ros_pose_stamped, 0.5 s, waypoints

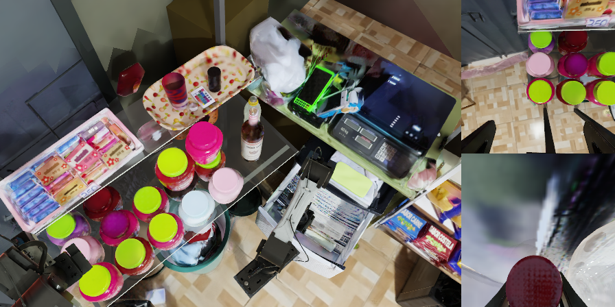R 27 -468 -216, -40 -13 -91, 23 -97 4, 40. L 276 236 407, 49 1 -87, 1 -100 -1, 92. Camera -69 16 1231, 35 -29 -89, -64 -77 0
right_pose: {position: {x: 0.0267, y: -0.4680, z: -0.2160}, orientation: {x: 0.971, y: 0.108, z: -0.211, w: 0.042}}
right_gripper: {position: 0.0401}
left_pose: {position: {x: 0.2757, y: 0.2363, z: 0.4070}, orientation: {x: -0.968, y: -0.003, z: -0.251, w: 0.003}}
left_gripper: {position: 0.0922}

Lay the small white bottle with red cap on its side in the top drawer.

right_pose: {position: {x: 0.0118, y: -0.4474, z: -0.2258}, orientation: {x: 0.965, y: 0.109, z: -0.236, w: 0.021}}
right_gripper: {position: 0.0585}
left_pose: {position: {x: 0.2758, y: 0.2364, z: 0.4072}, orientation: {x: -0.968, y: -0.003, z: -0.252, w: 0.004}}
